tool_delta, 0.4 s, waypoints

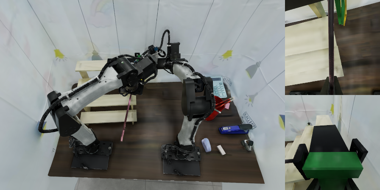R -9 623 563, -97 20 13, 13 -1 99, 34. L -51 622 404, -4 93 37, 98 10 -15, 6. Camera 855, 0 86 51, 100 0 0

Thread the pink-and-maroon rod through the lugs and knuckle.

R506475507511505499466 L503499500500501500494
